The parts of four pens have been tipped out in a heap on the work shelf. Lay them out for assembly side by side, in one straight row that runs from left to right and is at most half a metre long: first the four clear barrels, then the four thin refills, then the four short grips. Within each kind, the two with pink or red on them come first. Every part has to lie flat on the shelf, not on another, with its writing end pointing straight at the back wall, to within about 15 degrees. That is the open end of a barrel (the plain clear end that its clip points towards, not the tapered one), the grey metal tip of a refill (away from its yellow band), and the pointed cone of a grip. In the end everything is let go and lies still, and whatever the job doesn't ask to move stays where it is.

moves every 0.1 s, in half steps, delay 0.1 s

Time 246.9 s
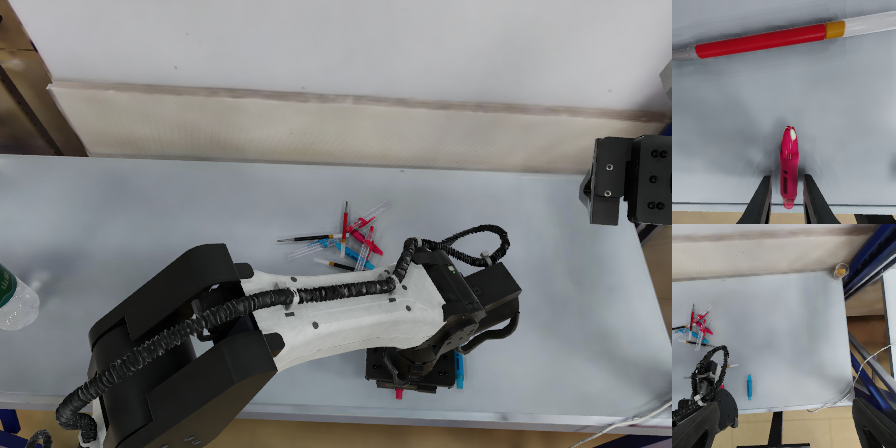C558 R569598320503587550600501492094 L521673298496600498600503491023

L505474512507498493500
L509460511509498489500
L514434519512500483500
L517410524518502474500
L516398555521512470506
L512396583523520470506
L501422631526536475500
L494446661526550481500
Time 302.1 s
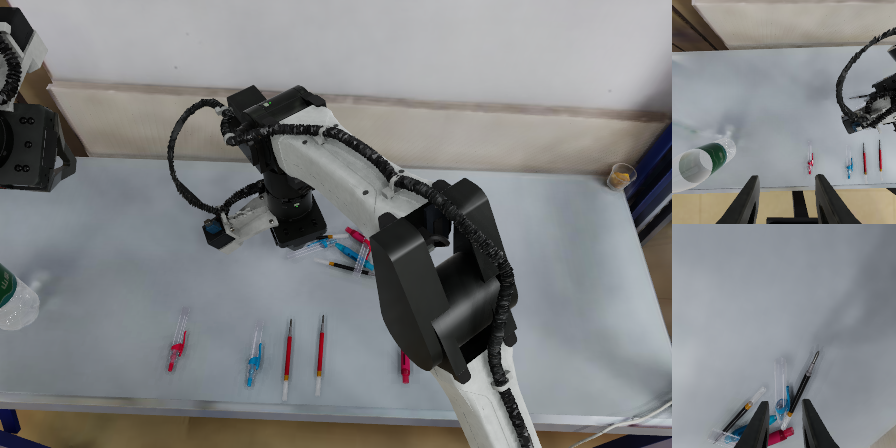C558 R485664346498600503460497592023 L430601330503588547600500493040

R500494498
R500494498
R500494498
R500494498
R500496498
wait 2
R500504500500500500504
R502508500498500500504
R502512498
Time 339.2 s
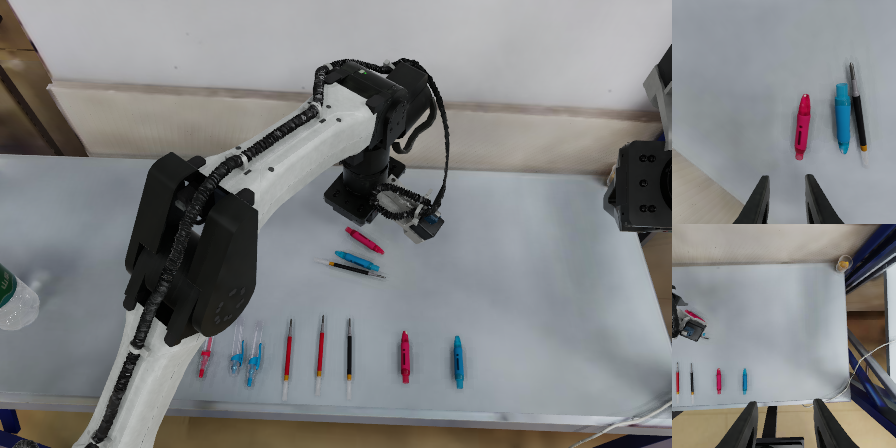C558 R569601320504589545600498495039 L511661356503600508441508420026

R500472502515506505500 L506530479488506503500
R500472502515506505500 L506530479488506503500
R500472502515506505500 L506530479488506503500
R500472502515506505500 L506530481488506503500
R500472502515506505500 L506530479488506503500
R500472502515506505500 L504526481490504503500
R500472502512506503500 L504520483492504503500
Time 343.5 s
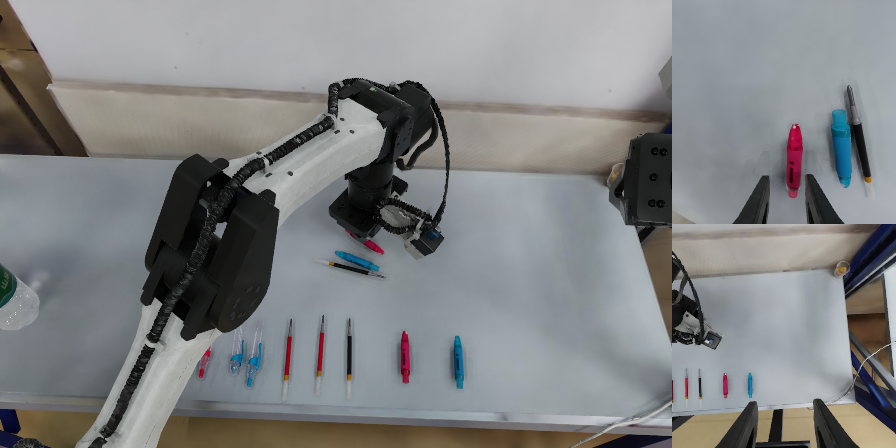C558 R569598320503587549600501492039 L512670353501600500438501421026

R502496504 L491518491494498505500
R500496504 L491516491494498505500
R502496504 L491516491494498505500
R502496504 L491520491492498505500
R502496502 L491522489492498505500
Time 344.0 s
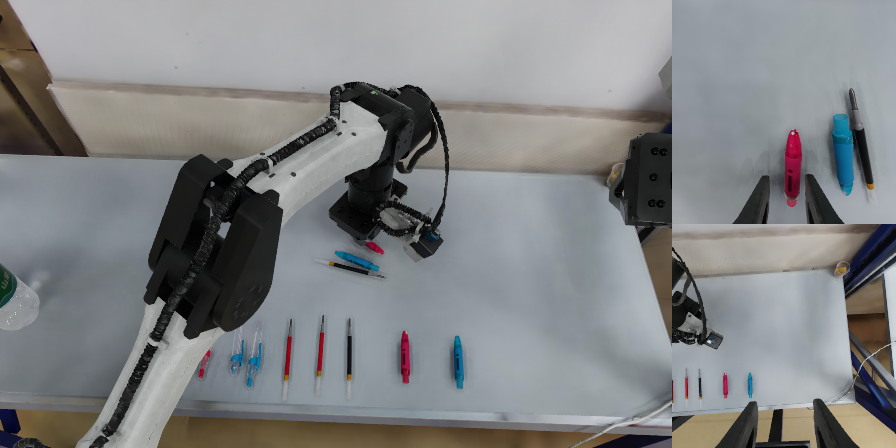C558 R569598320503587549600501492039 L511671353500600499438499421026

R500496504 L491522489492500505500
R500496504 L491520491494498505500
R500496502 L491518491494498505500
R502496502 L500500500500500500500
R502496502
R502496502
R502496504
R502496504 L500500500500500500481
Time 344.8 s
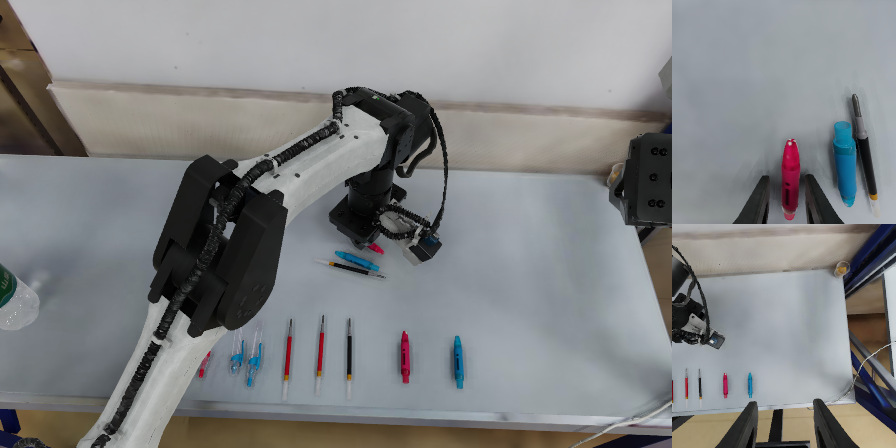C558 R569598320503587549600501492039 L511673352499600497438497421026

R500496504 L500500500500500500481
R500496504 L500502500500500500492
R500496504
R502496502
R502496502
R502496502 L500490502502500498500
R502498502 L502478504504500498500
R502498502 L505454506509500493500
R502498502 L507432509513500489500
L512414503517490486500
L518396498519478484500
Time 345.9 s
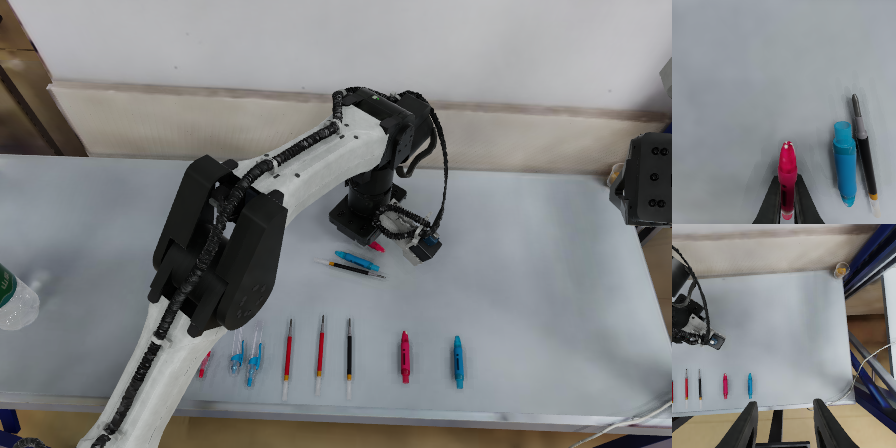C558 R569597320503587549600501492039 L511673352499600498438498421010

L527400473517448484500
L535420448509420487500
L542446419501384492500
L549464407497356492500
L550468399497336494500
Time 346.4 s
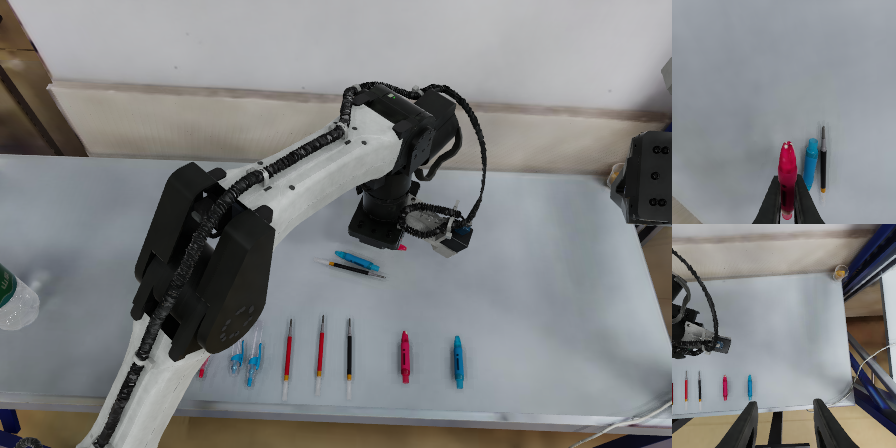C558 R569597320503586550600500492039 L518664343502600501469502405010

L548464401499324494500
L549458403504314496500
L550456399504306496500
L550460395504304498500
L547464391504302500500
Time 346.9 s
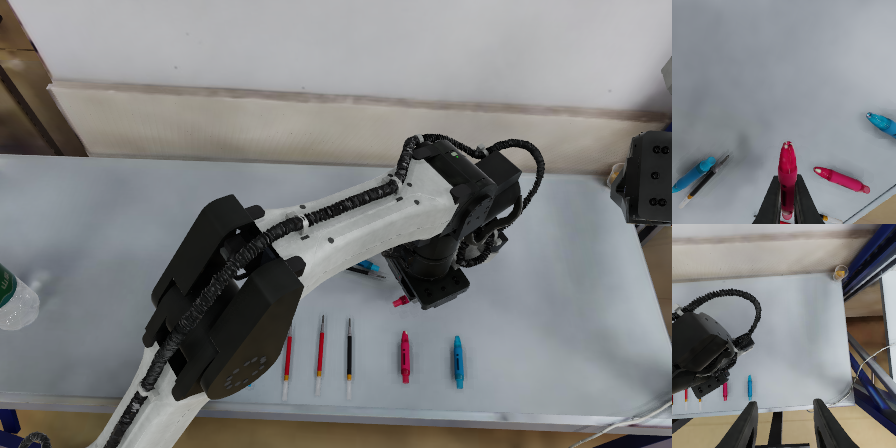C558 R569597320503586550600500492039 L529664321500600498559499419010

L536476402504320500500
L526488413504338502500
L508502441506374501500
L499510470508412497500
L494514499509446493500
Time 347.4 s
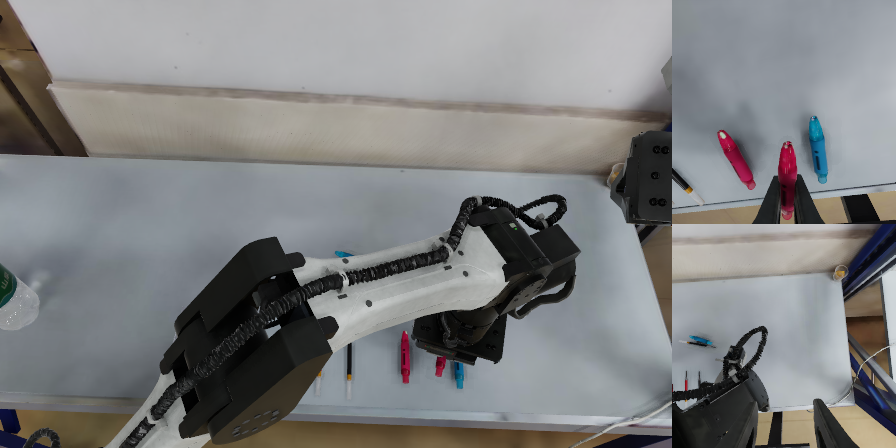C558 R569597320503586550600500492039 L535668304495600496597504476010

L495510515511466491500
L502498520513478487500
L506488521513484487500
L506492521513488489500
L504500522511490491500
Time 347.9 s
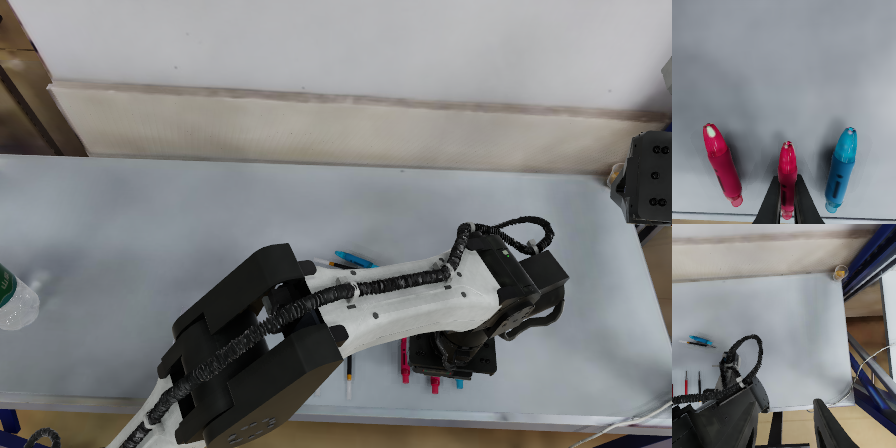C558 R569597320503586550600500492039 L533673302495600496599505491010

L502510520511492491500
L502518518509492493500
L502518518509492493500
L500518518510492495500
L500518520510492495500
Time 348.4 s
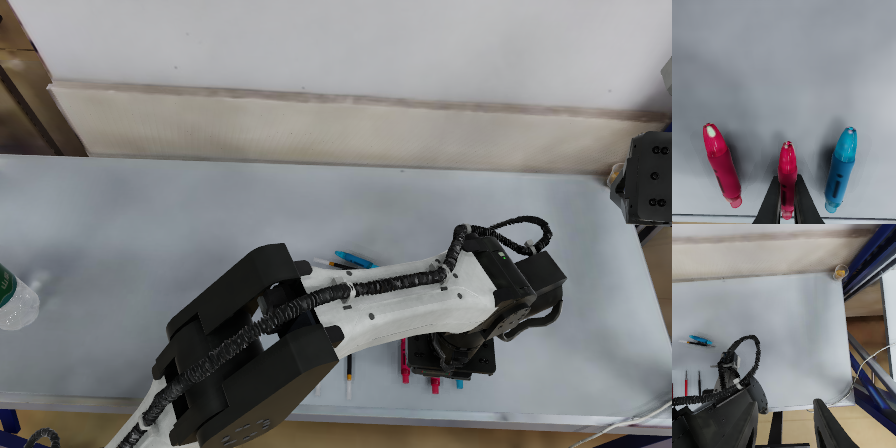C558 R569597320503586550600500492039 L533673302497600497600503492010

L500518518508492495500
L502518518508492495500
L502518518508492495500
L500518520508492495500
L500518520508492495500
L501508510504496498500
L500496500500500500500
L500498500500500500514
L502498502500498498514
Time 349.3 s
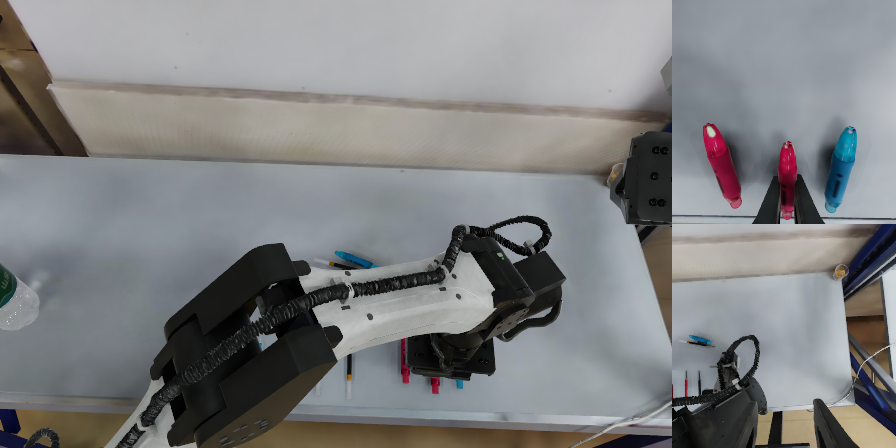C558 R569597320503586550600500492039 L533673301497600497600503492013

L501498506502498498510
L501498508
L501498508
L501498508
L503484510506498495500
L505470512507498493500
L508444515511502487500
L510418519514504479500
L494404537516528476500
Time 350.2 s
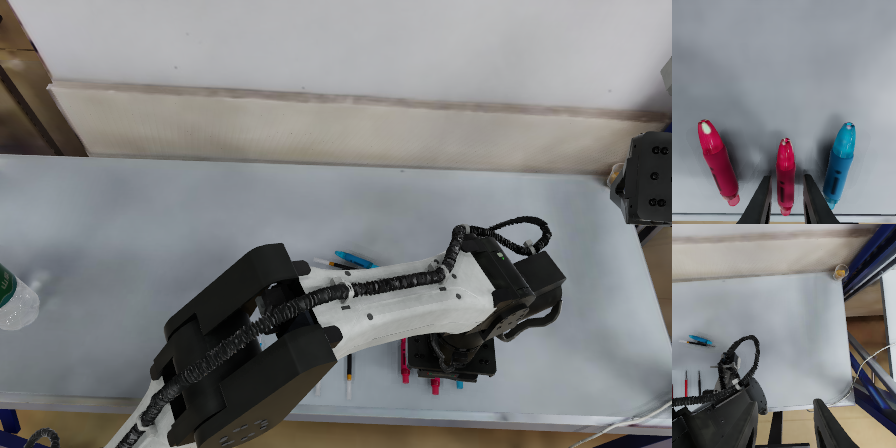C558 R569597320503586550600500492039 L533673301498600496600501491023

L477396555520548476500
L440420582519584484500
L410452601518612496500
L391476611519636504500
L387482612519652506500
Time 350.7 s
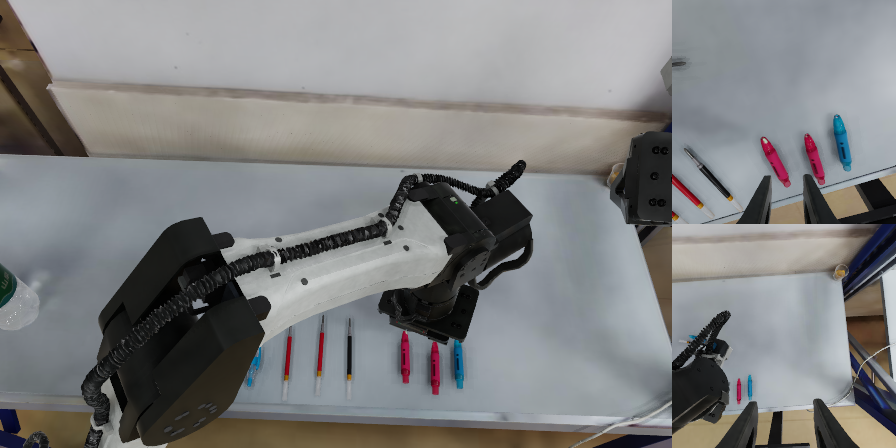C558 R569597320503586550600500492039 L523663316505600500585495448023

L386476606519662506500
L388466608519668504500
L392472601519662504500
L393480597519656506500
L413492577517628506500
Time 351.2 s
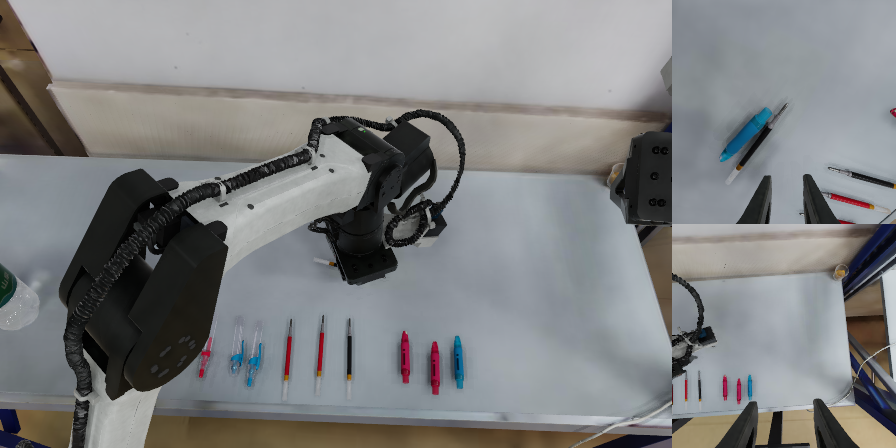C558 R569597320503586550600500492039 L504664336504600500516499401023

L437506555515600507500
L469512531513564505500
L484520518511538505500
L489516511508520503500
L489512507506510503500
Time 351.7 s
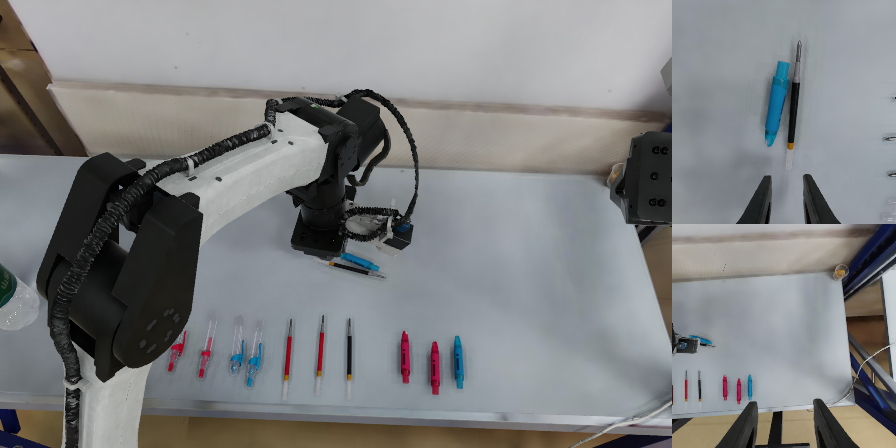C558 R569597320503586550600500492039 L497665343504600502476503403023

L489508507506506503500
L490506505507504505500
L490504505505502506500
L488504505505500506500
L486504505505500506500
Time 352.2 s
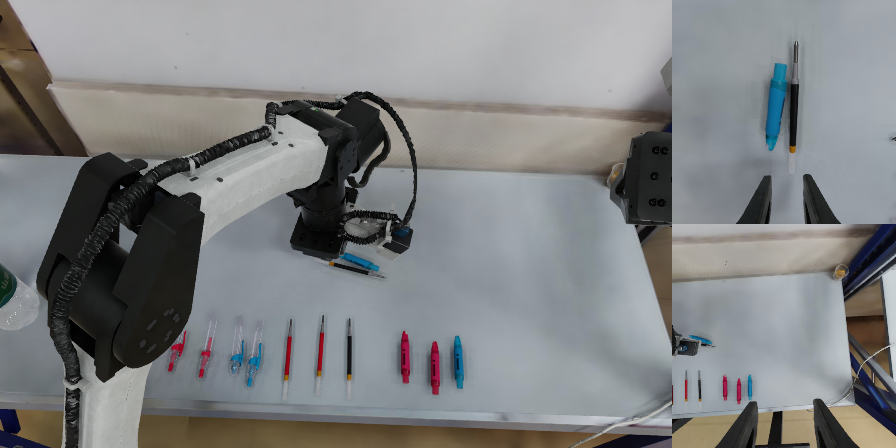C558 R569597320503586550600500492039 L498666343505600502473503404023

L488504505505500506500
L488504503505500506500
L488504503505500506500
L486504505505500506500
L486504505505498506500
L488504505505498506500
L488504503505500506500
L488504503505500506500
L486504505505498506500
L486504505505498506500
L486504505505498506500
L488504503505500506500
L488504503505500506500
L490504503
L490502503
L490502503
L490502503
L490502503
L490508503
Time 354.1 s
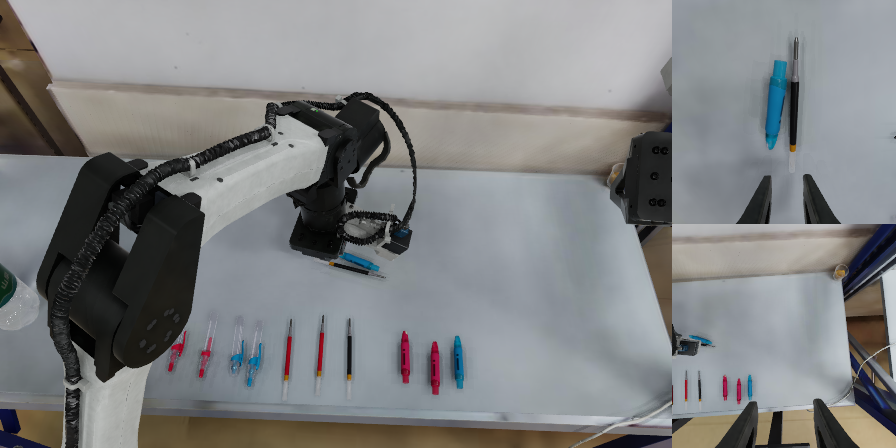C558 R569597320503586550600500492039 L497666343503600503473504404023

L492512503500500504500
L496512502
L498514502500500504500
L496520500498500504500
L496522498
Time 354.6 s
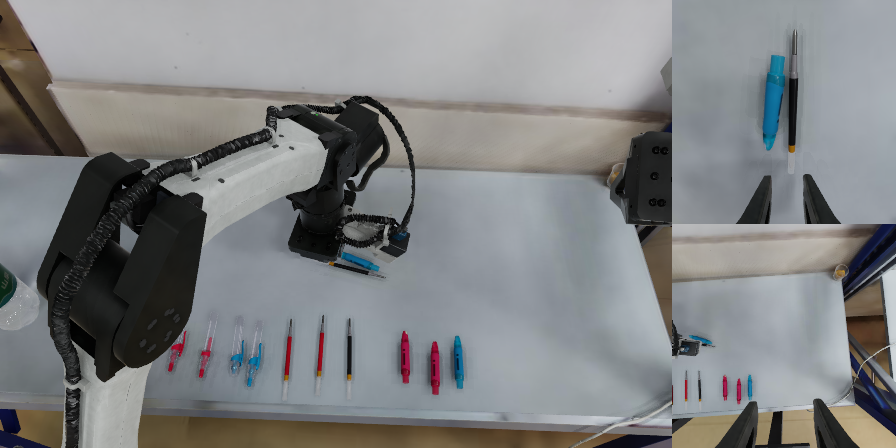C558 R569597320503586550600500492039 L496668343502600503473504404023

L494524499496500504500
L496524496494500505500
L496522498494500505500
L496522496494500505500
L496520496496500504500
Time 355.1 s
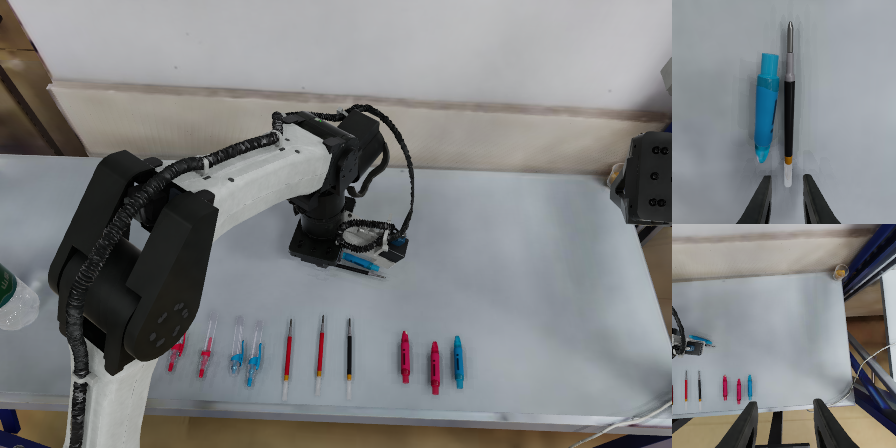C558 R569597320503586550600500492039 L496671343500600500473500404023

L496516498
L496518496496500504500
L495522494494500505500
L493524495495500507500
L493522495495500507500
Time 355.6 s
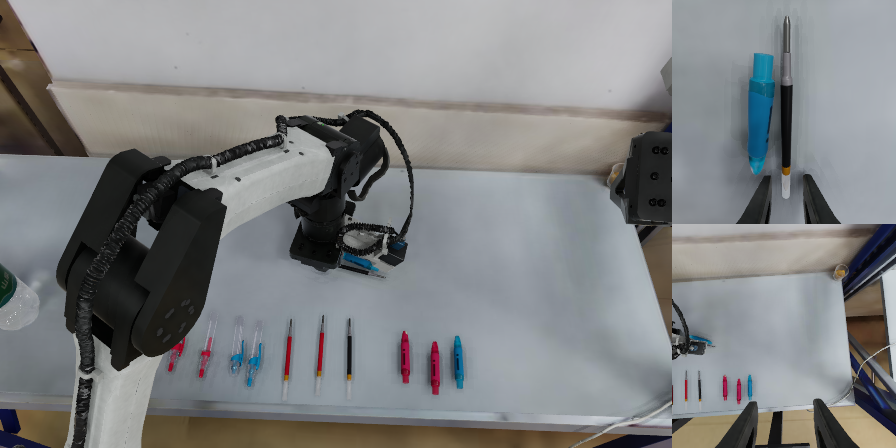C558 R569597320503586550600500492039 L496674342499600499473498404023

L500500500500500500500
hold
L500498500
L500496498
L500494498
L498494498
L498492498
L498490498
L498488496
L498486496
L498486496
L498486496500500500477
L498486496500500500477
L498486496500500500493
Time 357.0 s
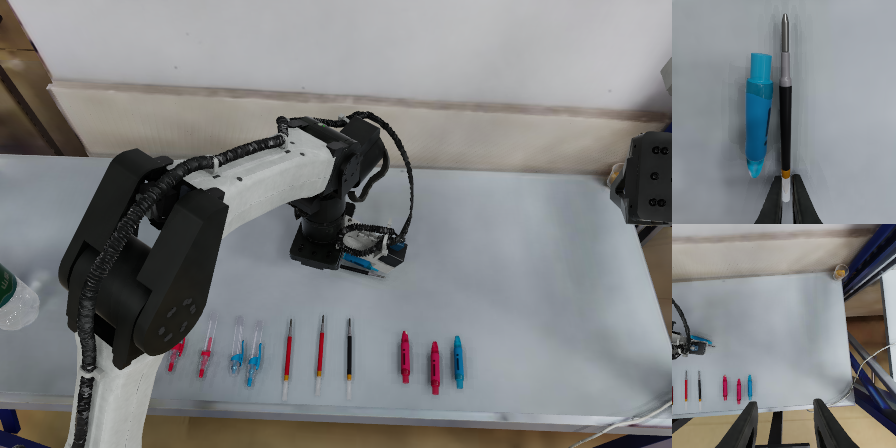C558 R569597320503586550600500492039 L496674342499600499473498404004

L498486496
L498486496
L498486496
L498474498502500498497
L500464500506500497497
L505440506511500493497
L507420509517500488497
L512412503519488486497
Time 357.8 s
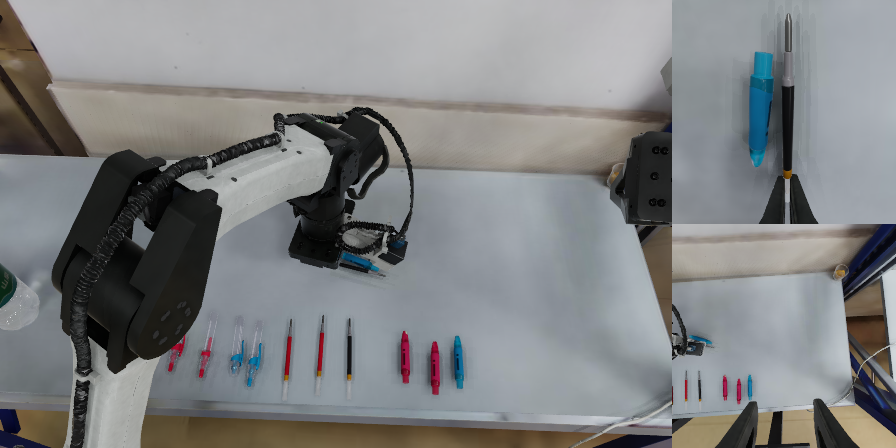C558 R569597320503586550600500492039 L496669343501600502473502404004

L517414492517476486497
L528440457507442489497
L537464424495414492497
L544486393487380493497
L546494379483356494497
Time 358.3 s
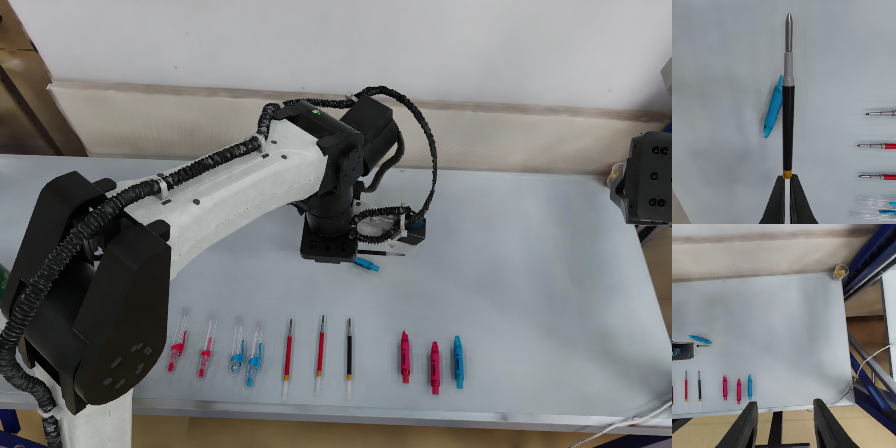C558 R569597320503586550600500492039 L503658334506600508502508400004

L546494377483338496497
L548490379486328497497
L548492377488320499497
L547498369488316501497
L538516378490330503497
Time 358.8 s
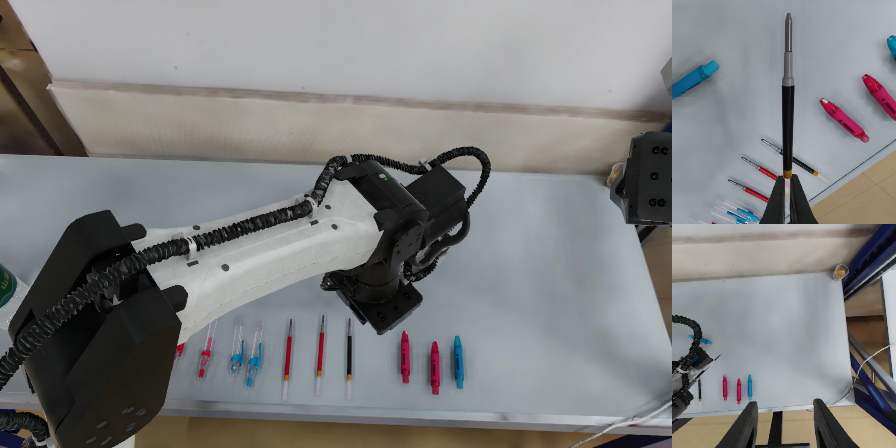C558 R569597320503586550600500492039 L513658311502600502573500432004

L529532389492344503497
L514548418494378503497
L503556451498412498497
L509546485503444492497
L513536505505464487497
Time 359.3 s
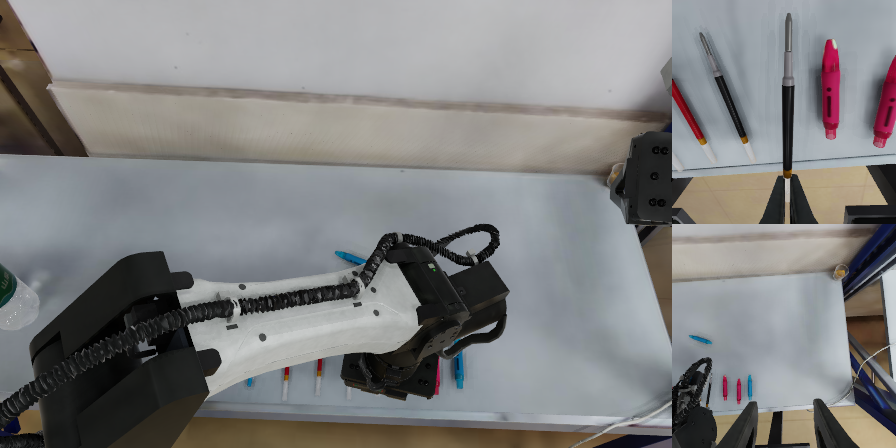C558 R569597320503586550600500492039 L513667294493600497599506486004

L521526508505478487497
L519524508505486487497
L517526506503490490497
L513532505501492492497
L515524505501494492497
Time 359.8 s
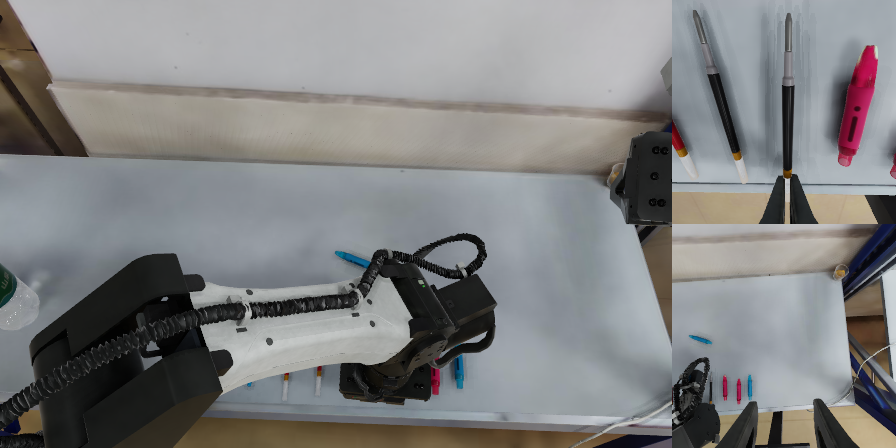C558 R569597320503586550600500492039 L513672294497600499600503492004

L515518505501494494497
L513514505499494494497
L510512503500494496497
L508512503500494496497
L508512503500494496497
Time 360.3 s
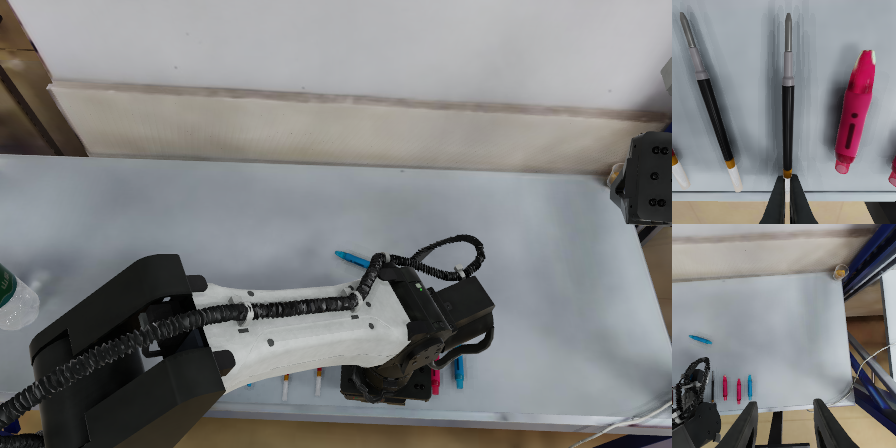C558 R569597320503586550600500492039 L514672294498600500600502492004

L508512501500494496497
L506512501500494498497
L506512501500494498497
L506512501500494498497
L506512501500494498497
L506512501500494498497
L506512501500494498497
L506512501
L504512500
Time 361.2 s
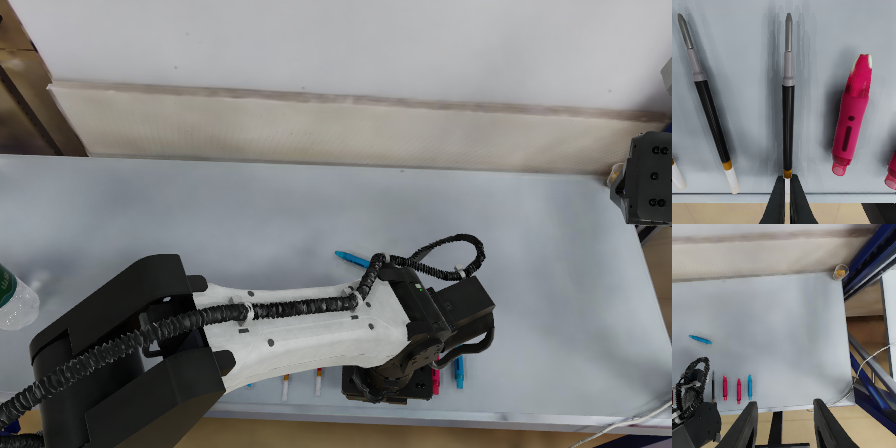C558 R569597320503586550600500492039 L515673295499600500600501495004

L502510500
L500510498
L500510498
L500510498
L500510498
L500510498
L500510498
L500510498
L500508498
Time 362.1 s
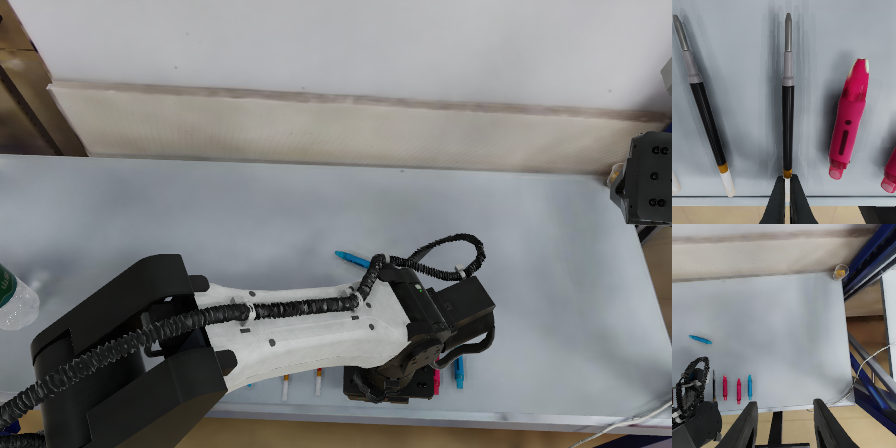C558 R569597320503586550600500492039 L515673295500600500600500495004

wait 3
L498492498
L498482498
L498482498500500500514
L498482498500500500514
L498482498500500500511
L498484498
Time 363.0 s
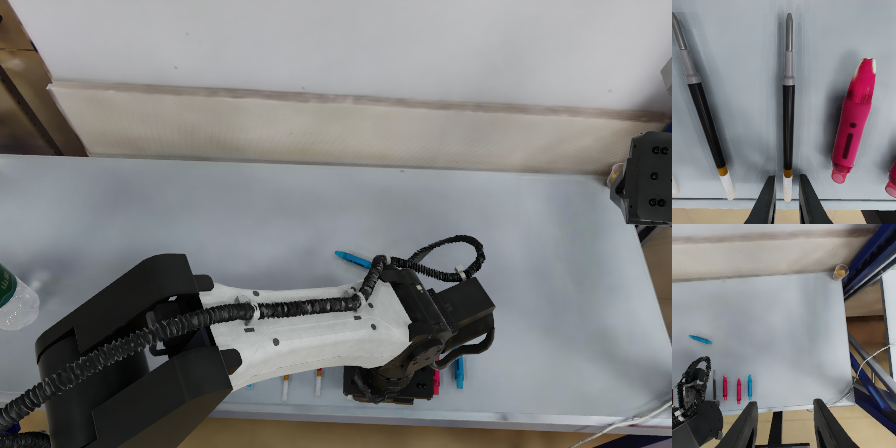C558 R569597320503586550600500492039 L515674295499600500600501495017

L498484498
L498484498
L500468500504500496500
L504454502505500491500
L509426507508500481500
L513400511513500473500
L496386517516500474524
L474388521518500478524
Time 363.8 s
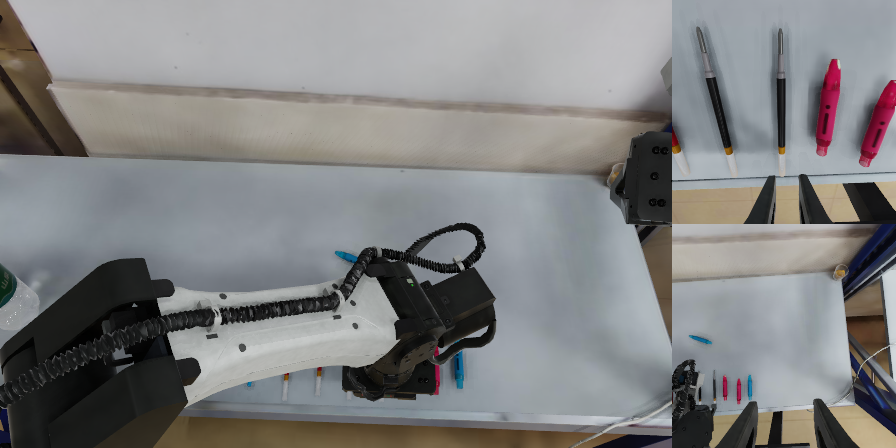C558 R569597320503586550600500492039 L516663296509599505600491496028

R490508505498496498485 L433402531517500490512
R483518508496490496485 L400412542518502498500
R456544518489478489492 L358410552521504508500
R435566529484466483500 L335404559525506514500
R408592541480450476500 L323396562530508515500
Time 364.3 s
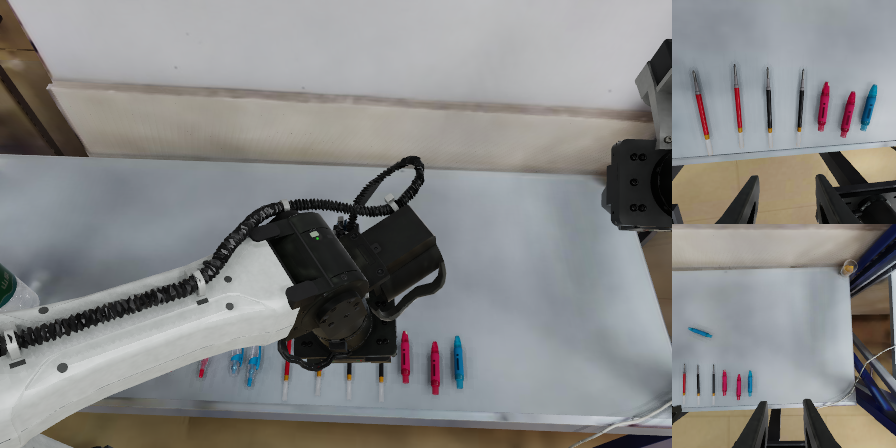C558 R562603321501590544600498503025 L500644304516598515599484499040

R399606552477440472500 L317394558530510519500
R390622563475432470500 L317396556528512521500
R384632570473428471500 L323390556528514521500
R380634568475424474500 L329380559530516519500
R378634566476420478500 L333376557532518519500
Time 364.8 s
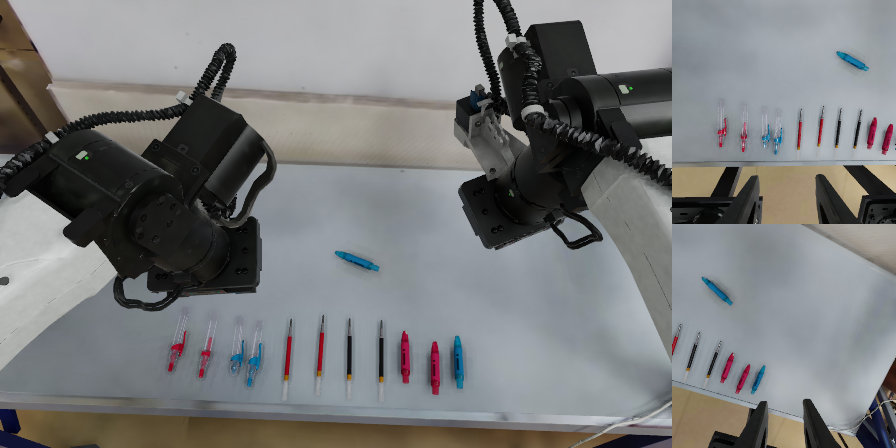C558 R538627329499597525588489547025 L465625317508595529599490503040

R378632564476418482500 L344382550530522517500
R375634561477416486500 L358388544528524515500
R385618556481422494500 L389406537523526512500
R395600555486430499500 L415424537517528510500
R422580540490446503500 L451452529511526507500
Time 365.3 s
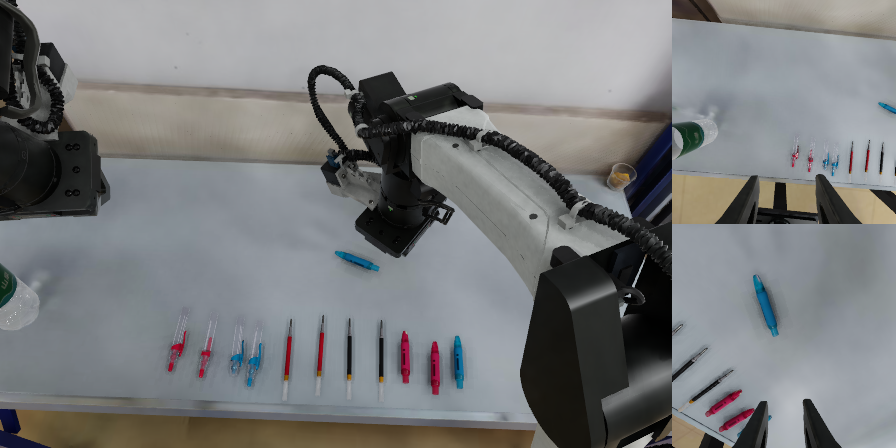C558 R518652338502600507559493581025 L435606326500590543600498504040

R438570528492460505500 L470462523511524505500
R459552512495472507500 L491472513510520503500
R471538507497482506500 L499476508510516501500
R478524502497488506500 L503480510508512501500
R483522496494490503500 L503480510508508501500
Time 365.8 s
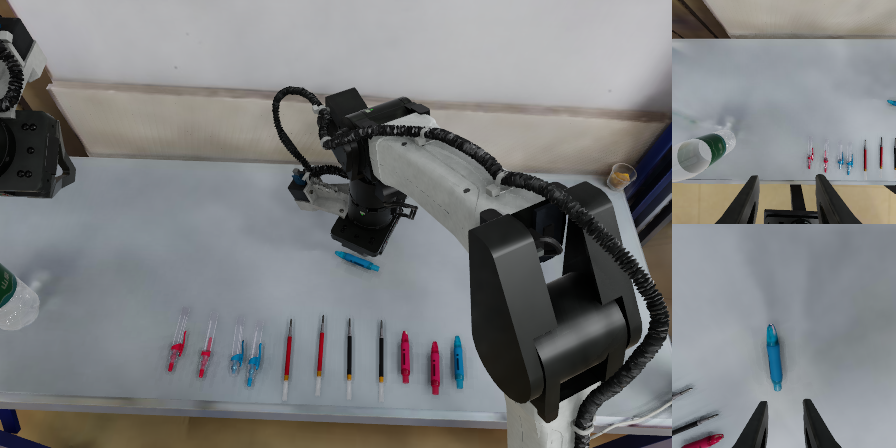C558 R510662344499600507544494590025 L430602328502590544600500496040

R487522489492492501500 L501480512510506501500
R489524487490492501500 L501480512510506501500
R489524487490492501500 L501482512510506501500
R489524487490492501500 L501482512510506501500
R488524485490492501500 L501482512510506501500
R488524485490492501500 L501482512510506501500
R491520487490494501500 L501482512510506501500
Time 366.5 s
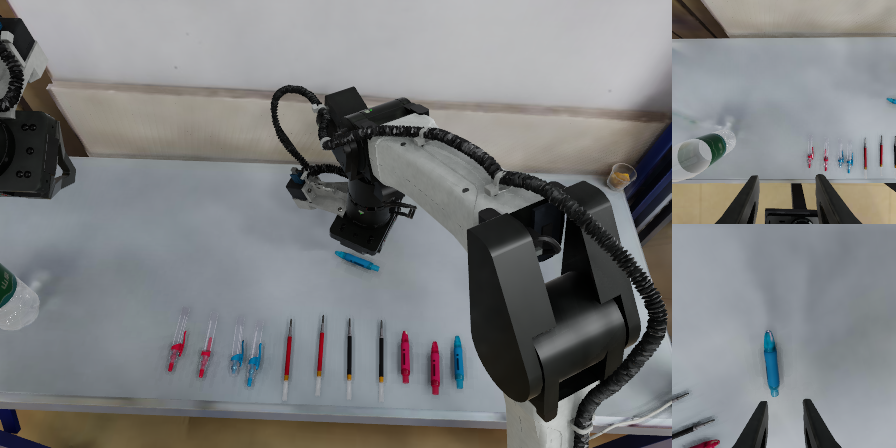C558 R510663344499600507542494590025 L430602328502590543600500495040

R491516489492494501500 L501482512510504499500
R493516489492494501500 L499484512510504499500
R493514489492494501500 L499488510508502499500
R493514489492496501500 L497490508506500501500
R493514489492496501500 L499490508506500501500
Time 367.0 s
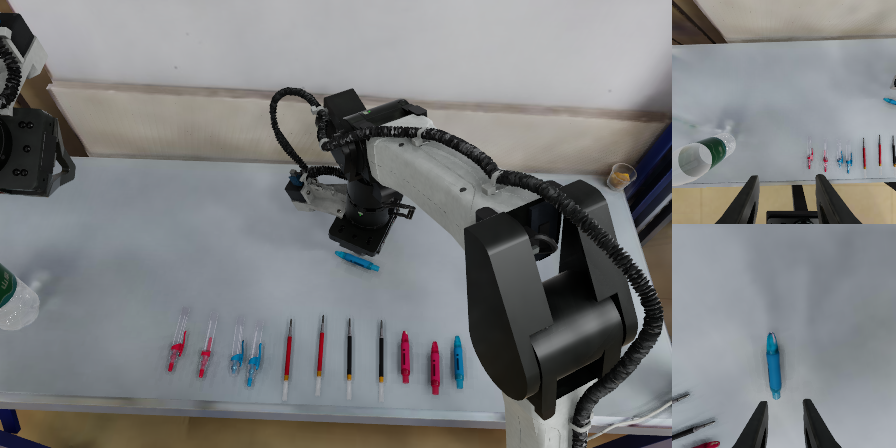C558 R510663344498600506542495591025 L430601329503589545600500493040

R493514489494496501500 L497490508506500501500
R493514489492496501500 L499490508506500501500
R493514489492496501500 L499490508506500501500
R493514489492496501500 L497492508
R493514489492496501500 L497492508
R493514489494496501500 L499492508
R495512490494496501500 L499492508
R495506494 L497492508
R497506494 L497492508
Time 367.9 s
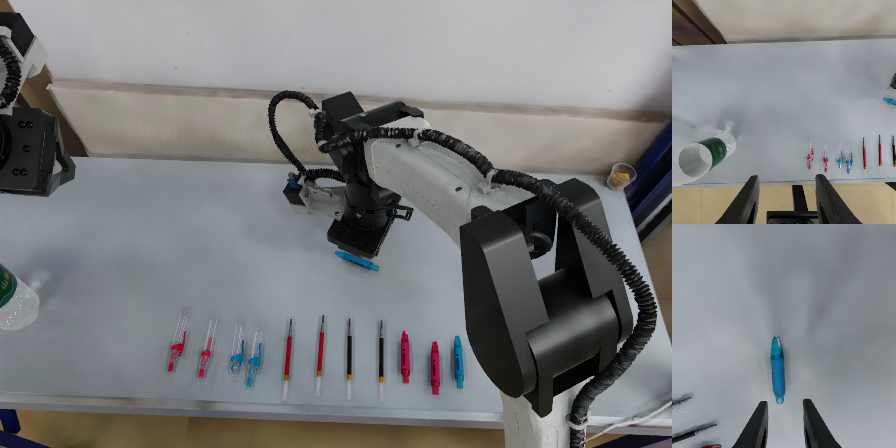C558 R509664343498600505541496591025 L430601329503589545600500493040

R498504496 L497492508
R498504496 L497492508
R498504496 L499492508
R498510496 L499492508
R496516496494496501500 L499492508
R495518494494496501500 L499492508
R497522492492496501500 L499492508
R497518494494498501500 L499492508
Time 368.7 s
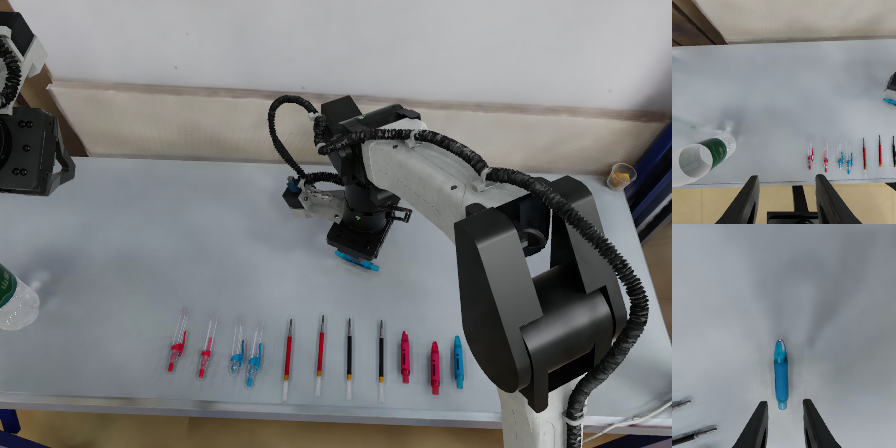C558 R509667342498600502540499592025 L430601329503589545600500493040

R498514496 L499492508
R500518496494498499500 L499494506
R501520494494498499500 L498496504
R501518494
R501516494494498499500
